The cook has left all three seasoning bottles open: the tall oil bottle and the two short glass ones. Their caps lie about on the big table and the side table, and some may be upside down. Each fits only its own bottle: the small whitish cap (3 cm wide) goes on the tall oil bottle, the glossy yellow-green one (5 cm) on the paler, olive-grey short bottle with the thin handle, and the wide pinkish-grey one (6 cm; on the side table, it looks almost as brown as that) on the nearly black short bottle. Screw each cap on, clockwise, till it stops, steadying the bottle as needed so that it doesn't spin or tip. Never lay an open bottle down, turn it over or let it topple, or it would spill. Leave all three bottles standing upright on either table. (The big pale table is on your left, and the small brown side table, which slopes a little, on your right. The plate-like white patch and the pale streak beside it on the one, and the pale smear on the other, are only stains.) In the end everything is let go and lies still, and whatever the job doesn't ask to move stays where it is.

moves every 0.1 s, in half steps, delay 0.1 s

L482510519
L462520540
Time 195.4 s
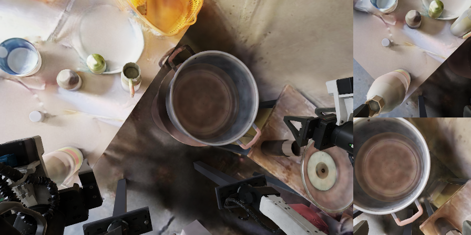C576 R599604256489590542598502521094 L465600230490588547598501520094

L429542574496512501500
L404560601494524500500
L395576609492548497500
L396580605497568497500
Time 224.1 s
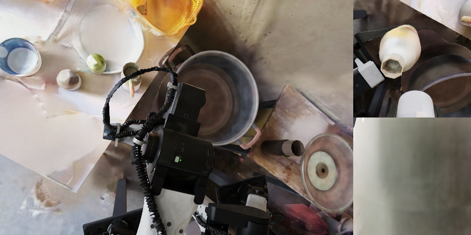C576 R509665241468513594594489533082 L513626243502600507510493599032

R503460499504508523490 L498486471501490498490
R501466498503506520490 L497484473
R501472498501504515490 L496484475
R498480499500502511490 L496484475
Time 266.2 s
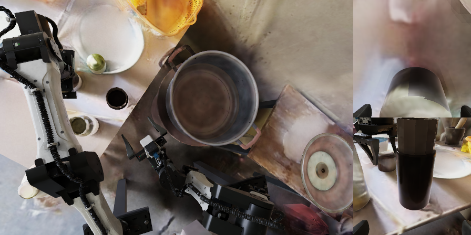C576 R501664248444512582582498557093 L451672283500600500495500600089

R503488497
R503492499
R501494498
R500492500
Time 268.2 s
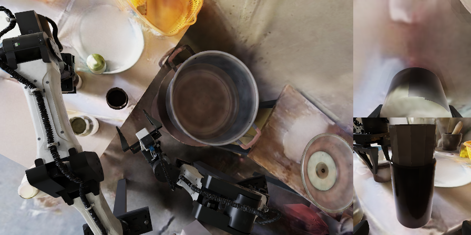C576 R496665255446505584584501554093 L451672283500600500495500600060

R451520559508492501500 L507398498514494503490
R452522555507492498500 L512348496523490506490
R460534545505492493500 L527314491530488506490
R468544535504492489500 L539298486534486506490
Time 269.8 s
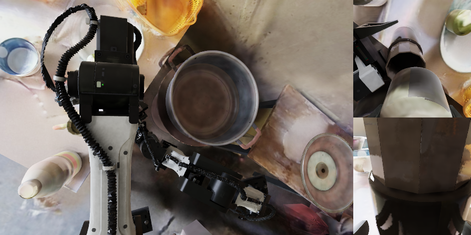C576 R486668268443500582582499557093 L491630269501599513479488597060

L499490491502494501490
L499486496504496501490
L499488496
L499486496
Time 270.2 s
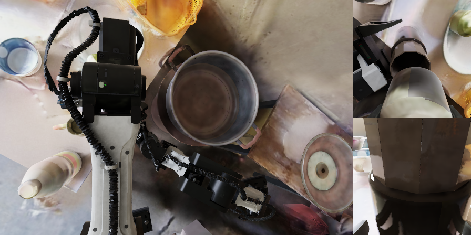C576 R486668268443500582582499557093 L491630268501599512477489597060

L498488495
L499492497
hold
L498504499
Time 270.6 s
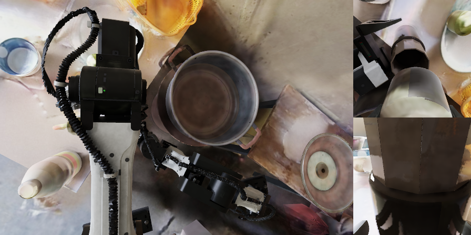C576 R486668268443500582582499557093 L491628268501599514476487596060

L498506499
L498506499
L498504499
hold
hold
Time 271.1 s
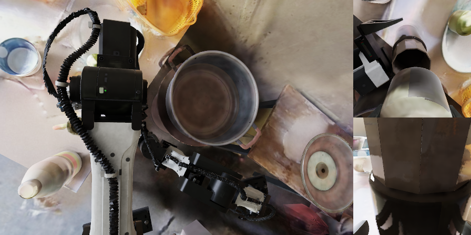C576 R486668268443500582582499557093 L492629268501599514476487596060

L496502501
hold
hold
hold
hold
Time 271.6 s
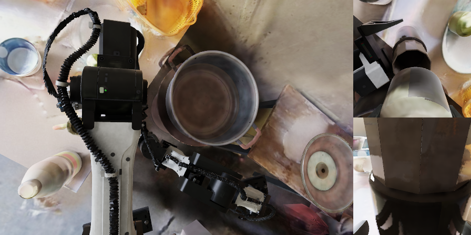C576 R486668268443500582582499557093 L491629268501599513476487596060

R503498499500500500460 L492502497500498500490
R506498496500500500460 L483504494497496501490
R504498495500500500460 L483510494496496501490
R504498495500498500460 L482510496496496501490
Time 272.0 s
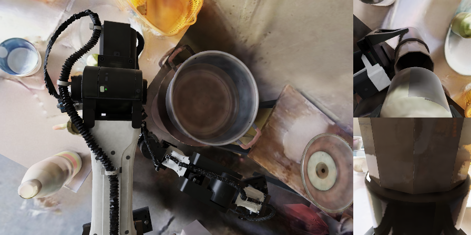C576 R487668269444500583583499556063 L491630267500599512476489596060

R505498498500498500460 L484518498494496500490
R505498498500498500460 L485522499494496500490
R504498495 L490528503492496499490
R502498494 L492532504490498498490
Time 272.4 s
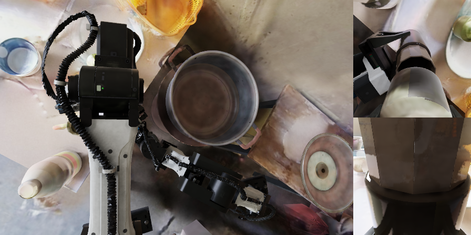C576 R487668269444500583583499556063 L490631266500600510475490596060

R504498495 L491536507488498498490
R501498496 L490544509484496498490
R501498496 L492556510482496498490
L493558508484498498490
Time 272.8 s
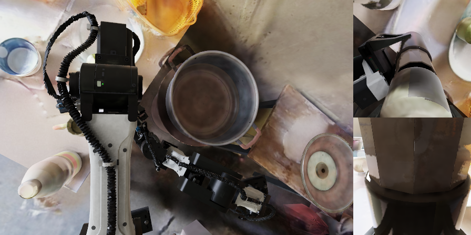C576 R487668268444499583583499556063 L490634266500600507475494597060

L497556509491498497490
L501564509491498495490
L501568509493498495490
L501564509495498496490
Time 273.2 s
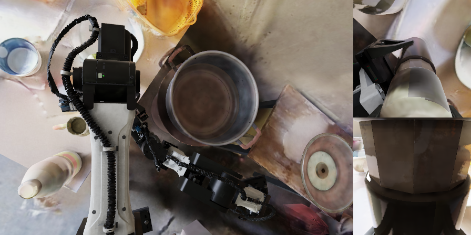C576 R487668268443499582582499557063 L489640266499600502475497597060

L501548509
L499532508
L501522509
L501522509
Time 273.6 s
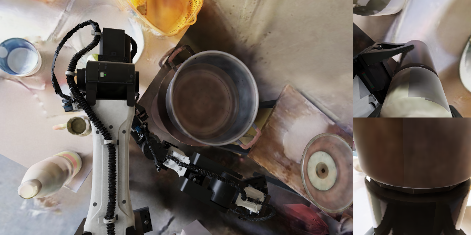C576 R487668268443499582582499557063 L489644266499600501474498597060

L501522509
L501522509
L502522507
L502522507
L502520505
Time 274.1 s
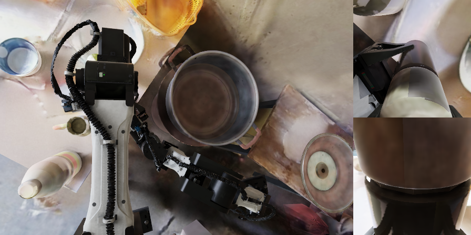C576 R487668268443500582582499557063 L489644266499600501474499597060

L501520503
L501520503
L501520503
L503520503
L503520503
L501520503
L501520503
L503520503496532499490
L501520503496564499490
L501520503496592499490
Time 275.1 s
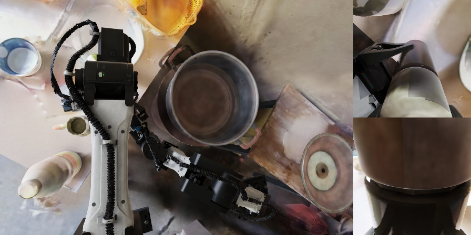C576 R487668268443500582582499557062 L489644266500600501478499598060

L502520501496610501490
L502520501496618501490
L502522501496622501490
L502516505498590499490
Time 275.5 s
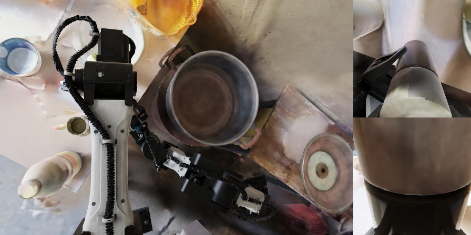C576 R487668268443500582582499557062 L489645266500600501524499597060

L502510505498558499490
L502508505499534497490
L502508505499520497490
L502508505499514497490
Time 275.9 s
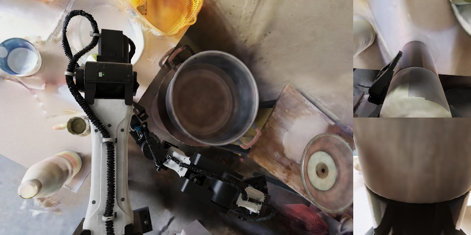C576 R487668268443500582582499557062 L489646266500600501549499587060

L502508505499510497490
L502508505499510497490
L502508505499506497490
L502508505
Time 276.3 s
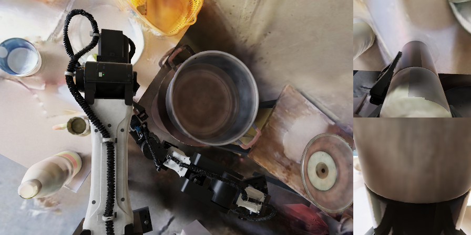C576 R487668268443500582582499557062 L489646266500600501552499585060

L502508505
L502508505
L501508504
L501508504
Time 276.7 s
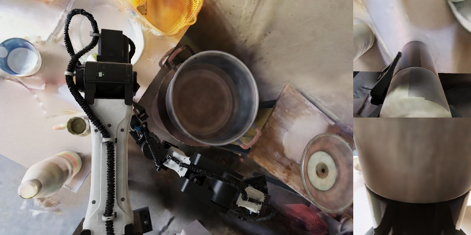C576 R487668268443500582582499557062 L489646266500600501554499584060

L501508504500546500490
L499508504499590502490
L499508502499626502490
L500508500497644501490
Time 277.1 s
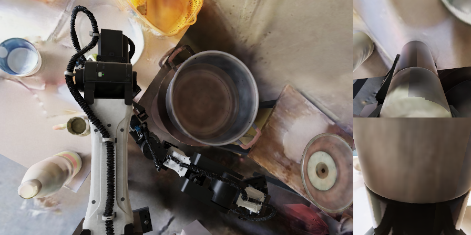C576 R487668268443500582582499557062 L489646266500600501572499569060

L500508500497654501490
L500508500497658501490
L499508502499662502490
L499508502499662502490
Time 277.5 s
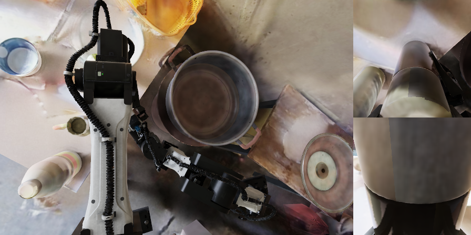C576 R487668268443500582582499557062 L489646266501600501600499504060

L499508502499618502490
L500508500497574501490
L500508500497542501490
L500508500497528501490
